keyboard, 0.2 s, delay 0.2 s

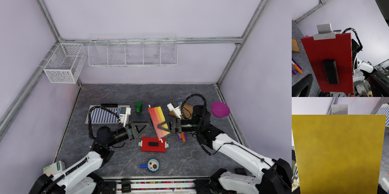R 73 616 331, -99 10 1, 10 88 46, 78. L 7 599 331, 93 -18 33, 3 -85 -53, 95. Camera 894, 1 77 64, 100 -1 0

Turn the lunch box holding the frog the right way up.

R> f1 x10 L> a1
